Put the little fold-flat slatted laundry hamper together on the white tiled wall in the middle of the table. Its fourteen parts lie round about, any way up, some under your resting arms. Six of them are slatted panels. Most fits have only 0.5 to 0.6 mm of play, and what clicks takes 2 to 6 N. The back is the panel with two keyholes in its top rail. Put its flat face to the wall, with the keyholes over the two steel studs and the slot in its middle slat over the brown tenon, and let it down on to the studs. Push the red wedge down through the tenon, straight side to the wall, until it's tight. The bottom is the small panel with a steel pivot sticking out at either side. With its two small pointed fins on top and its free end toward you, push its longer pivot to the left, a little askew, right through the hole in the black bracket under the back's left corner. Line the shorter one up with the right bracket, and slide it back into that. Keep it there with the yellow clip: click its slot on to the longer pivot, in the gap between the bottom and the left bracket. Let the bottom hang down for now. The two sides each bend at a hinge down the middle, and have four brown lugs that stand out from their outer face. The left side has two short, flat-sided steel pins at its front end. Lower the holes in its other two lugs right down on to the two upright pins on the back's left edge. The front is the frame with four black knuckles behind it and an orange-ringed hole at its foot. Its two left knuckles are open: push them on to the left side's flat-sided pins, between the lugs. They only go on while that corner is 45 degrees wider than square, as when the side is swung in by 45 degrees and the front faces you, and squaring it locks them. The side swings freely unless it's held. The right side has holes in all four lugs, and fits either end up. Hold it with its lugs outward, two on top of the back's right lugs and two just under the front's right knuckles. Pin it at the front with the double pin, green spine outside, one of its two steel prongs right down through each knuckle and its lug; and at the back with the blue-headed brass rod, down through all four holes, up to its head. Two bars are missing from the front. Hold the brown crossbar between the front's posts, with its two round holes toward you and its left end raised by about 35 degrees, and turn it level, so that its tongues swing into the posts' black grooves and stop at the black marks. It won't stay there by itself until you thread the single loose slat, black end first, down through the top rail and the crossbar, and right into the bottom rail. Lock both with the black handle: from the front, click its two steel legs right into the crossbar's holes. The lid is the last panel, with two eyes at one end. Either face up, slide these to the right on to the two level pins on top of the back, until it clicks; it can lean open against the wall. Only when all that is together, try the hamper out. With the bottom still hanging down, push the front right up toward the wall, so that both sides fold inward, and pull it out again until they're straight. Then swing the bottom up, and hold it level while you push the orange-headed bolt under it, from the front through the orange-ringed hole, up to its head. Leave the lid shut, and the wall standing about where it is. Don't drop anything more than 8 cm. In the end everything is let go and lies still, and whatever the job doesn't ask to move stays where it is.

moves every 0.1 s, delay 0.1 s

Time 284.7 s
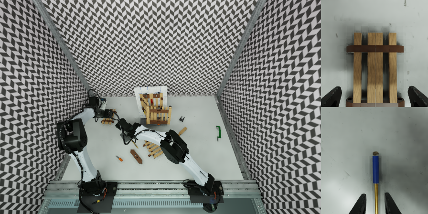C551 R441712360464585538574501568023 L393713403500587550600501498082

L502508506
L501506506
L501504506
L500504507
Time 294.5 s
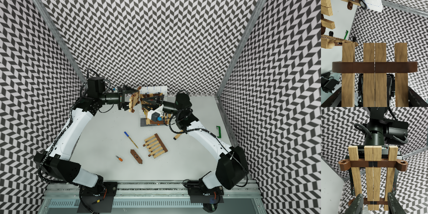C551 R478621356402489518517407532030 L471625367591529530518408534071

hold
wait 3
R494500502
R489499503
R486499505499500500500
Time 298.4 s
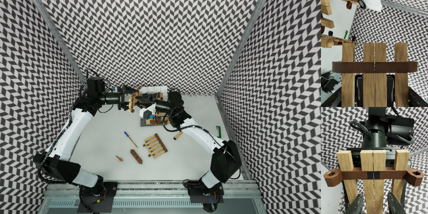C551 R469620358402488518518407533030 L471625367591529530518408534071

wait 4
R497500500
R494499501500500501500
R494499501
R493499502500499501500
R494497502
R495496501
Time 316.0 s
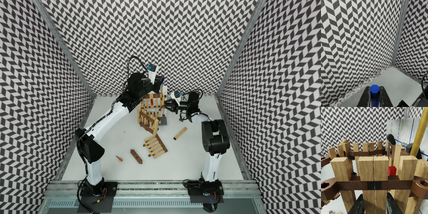C551 R503661387400499509509500600025 L504619401565507575576497435010

L497477495508499496490
L497478495507499497490
L497481495506499497490
L497485495505499498490
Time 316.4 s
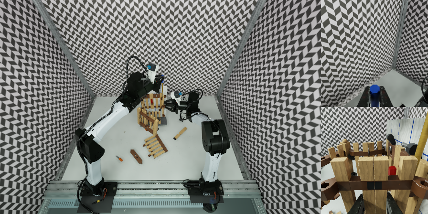C551 R503661387400499509509500600025 L504616401565503576576499435010

L496488496503499498490
L496490496
L496490496
L496491495
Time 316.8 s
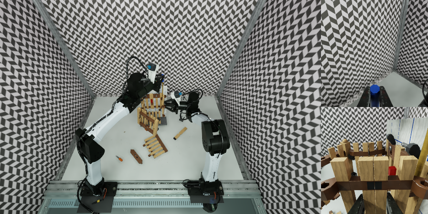C551 R503661387400499509509500600025 L504615401564502576576499436011

L497492496
L498496498
hold
L501504501
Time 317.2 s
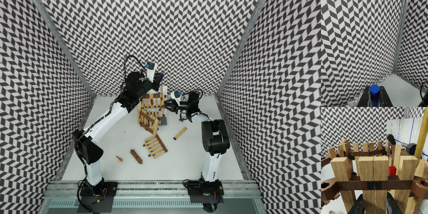C551 R503661387400499509509500600025 L503612399564499576576499436011

L502504502
L501504502
L501504501
L501504501
L501504502
L501504501
L501504501
L501504501
L501504501
L501504501
L501504501
L501504501
L501503501
L501503501
L501503501
L501503501
L501502501
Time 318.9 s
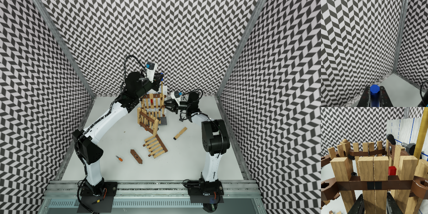C551 R503661387400499509509500600025 L503612399564500576576499436011

L501502501
L501502501
L501502501
L501502501
L501502501
L501502501
R498501500 L499502502
R495502501 L498502503
R492503501 L498502503
R490504502499501501490 L498502503
R493504504 L498502502
R494504505 L499502502
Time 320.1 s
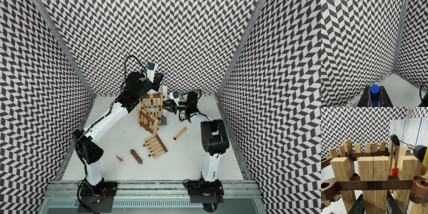C551 R500661386400499507507500600025 L503613399564500576576499436011

R495505506499503500490 L499502502
R496504506 L499501502
R494505506
R494506506 L499501501
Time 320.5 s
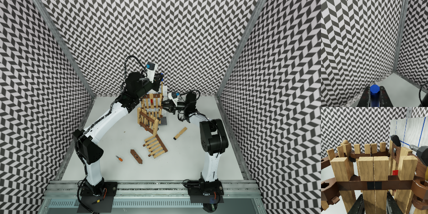C551 R498661386400499508508500600025 L503613400564501576576499436011

R495506506
R497505506
R499503505 L498497500
R500502505 L498496500
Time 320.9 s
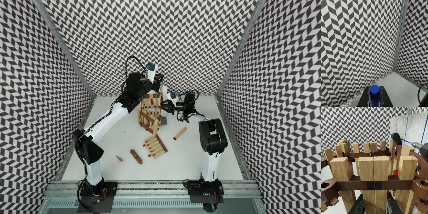C551 R497662386400499508508501600025 L503614400564501577577499436011

R500502505 L499497500
R500502505 L500497499
R500502504 L500498499
R500502503 L500498499
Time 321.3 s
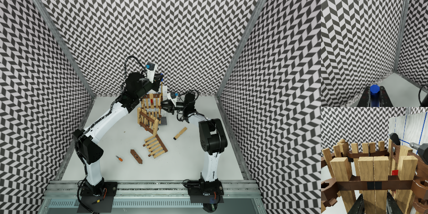C551 R497662387400499509509500600025 L503614400564501577577499436011

R500502502
hold
hold
hold
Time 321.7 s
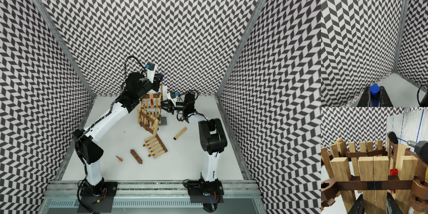C551 R497663388401499510510501599025 L503614400564500576576499436011

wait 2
R500502499
R500505499
R500504499
R500504499
R500502499
R500502499
